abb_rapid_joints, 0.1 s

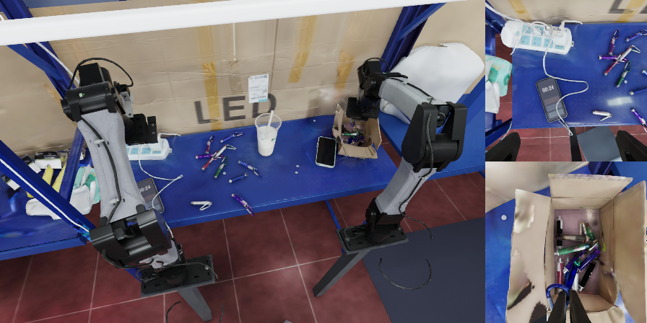R joints -9 94 79 -50 10 14, 385 -393 148, 38 -22 -90, -43 -90 4, 5. L joints 12 76 99 -85 8 11, 273 346 310, 49 -2 -87, -2 -100 1, 92. Camera -248 159 815, 61 -12 -79, -19 -98 -1
T_ROB_R: MoveAbsJ [-8.8,94.3,79.0,-49.6,9.6,14.3], vmax, fine, tool0;
T_ROB_R: g_MoveTo 5.3;
T_ROB_L: MoveAbsJ [11.6,75.9,99.3,-84.6,7.6,11.1], vmax, fine, tool0;
T_ROB_L: g_MoveTo 92.0;

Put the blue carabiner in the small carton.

T_ROB_R: MoveAbsJ [-10.7,96.0,81.4,-47.5,12.0,12.0], vmax, fine, tool0;
T_ROB_R: g_MoveTo 0.4;
